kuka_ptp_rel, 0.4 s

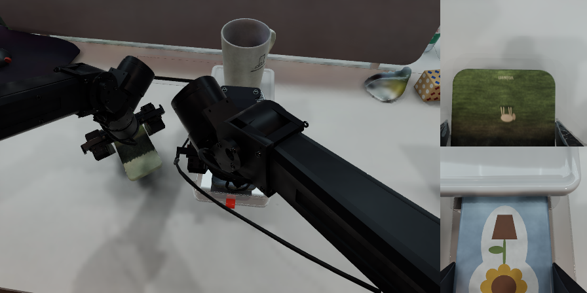R joints 45 108 97 -51 25 37, 377 -34 159, 57 0 -82, 2 -100 1, 74. L joints -18 119 94 -47 -15 -54, 463 204 47, 33 15 -93, 62 -78 9, 74. Camera 74 -48 601, 58 8 -81, 14 -99 0

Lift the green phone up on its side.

R: PTP_REL {A1 0.11, A2 -0.57, A3 -5.09, A4 6.60, A5 1.69, A6 -0.99}
R: GRIP(54.6)
L: PTP_REL {A1 2.36, A2 -11.52, A3 -12.40, A4 9.29, A5 13.57, A6 -3.41}
L: GRIP(54.5)
